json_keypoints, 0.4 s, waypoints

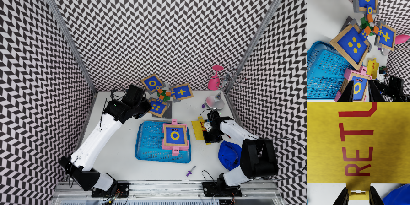R 258 -287 46, 1 0 -100, 6 -100 0, 31. L 330 95 321, 58 -37 -73, 29 -74 61, 24. Camera -107 58 905, 63 1 -78, -1 -100 -1
{"right": {"points": [256.8, -286.7, 166.0, 255.9, -261.3, 45.9, 259.2, -312.5, 46.0]}, "left": {"points": [260.6, 138.9, 408.5, 336.5, 78.3, 334.7, 323.8, 110.9, 308.0]}}

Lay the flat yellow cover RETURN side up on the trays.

{"right": {"points": [281.1, -269.8, 292.7, 281.0, -260.1, 172.6, 281.3, -280.1, 172.7]}, "left": {"points": [260.8, 138.8, 408.7, 336.6, 78.3, 334.9, 324.0, 110.7, 308.3]}}
